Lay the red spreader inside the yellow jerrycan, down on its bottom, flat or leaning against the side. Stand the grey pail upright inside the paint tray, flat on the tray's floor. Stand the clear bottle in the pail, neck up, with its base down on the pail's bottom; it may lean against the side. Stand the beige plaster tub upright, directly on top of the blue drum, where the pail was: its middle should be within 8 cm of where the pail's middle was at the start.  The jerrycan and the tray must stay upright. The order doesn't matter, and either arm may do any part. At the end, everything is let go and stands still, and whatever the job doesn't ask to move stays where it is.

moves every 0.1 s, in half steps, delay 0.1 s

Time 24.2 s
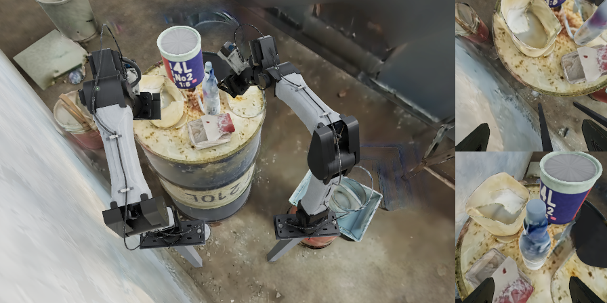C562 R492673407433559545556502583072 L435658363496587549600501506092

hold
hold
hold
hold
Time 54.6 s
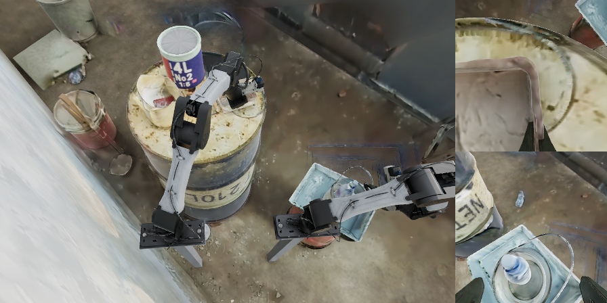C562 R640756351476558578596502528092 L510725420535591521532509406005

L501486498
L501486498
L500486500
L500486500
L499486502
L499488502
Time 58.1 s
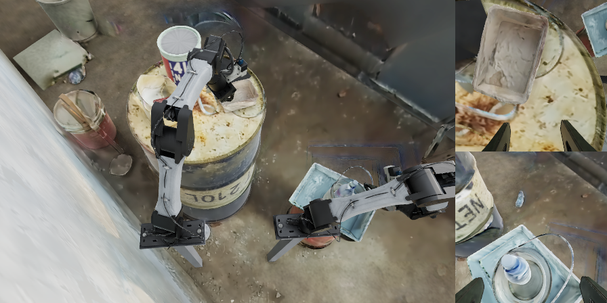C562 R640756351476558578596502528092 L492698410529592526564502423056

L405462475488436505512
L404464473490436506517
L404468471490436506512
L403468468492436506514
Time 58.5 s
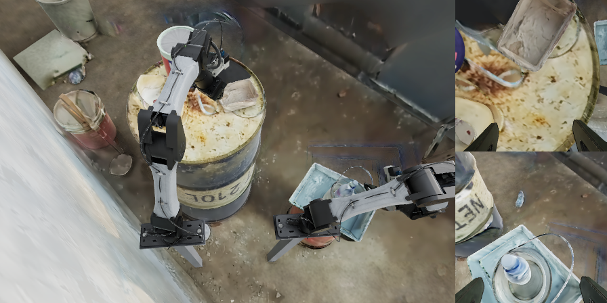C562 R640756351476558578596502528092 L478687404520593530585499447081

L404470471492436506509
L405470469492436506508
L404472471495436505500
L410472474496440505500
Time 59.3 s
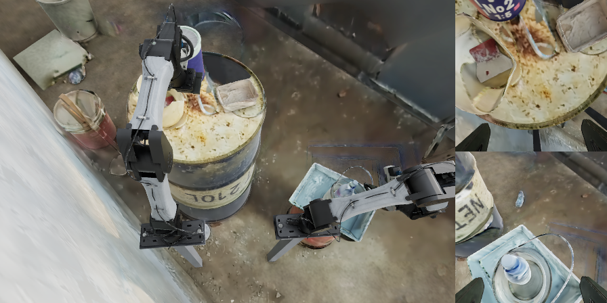C562 R640756351476558578596502528092 L460676397507593535599497488091

L475512499496488507500
L477512500496490507500
L477512500496490507500
L481512501496492505500
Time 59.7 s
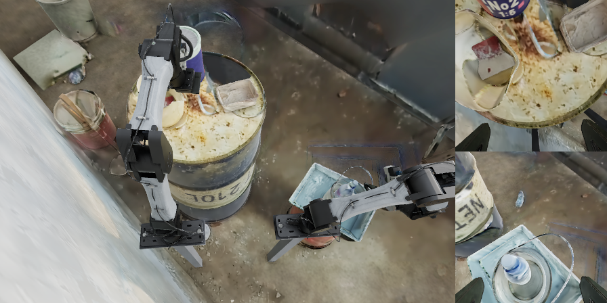C562 R640756351476558578596502528092 L459676397505594535600499491091

L487512501497494503500
L494512500
L498512499
L500508500
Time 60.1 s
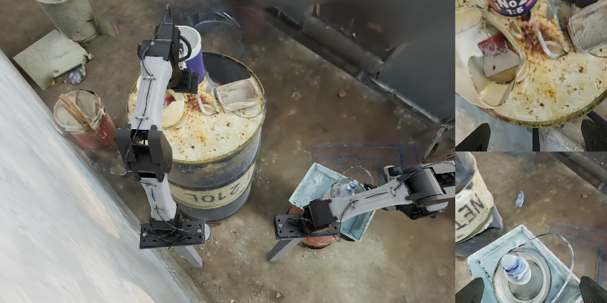C562 R640756351476558578596502528092 L457677397502594534600500493091

L499506502
L499504502
L501504502
L502504501
L502504501
L501502502
L503500503
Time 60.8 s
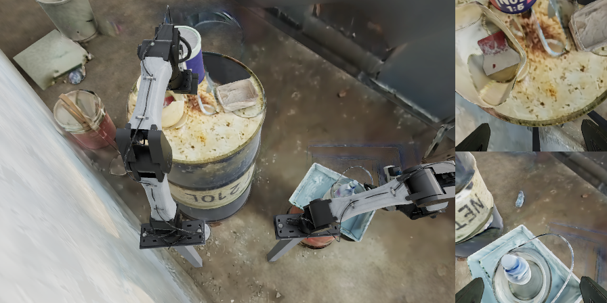C562 R640756351476558578596502528092 L457677396502594533600500494091

L503500503
hold
hold
hold
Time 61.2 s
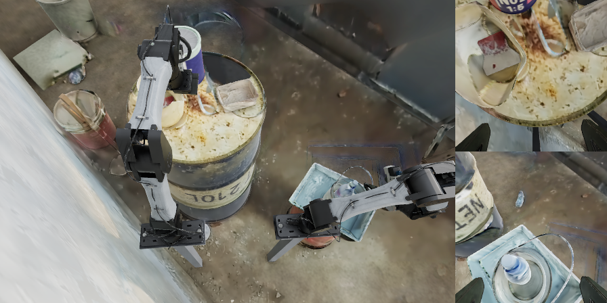C562 R640756351476558578596502528092 L457677396502594534600500494091

hold
hold
hold
hold
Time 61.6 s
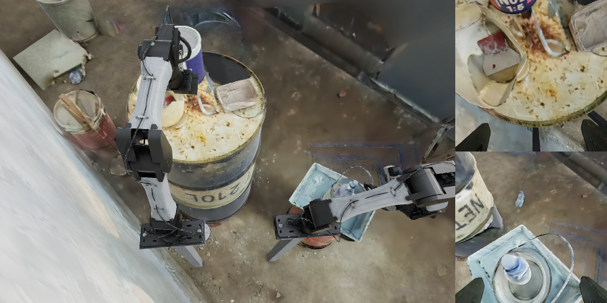C562 R640756351476558578596502528092 L457677396502594533600500494091

hold
hold
hold
hold
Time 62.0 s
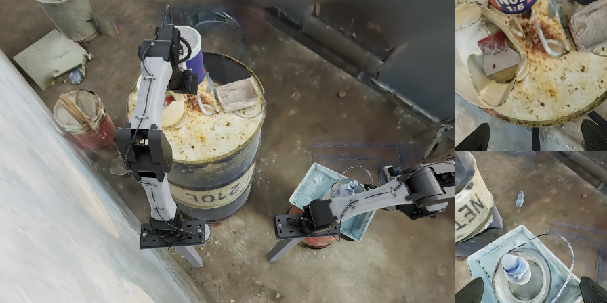C562 R640756351476558578596502528092 L457677396502594533600500494091

done
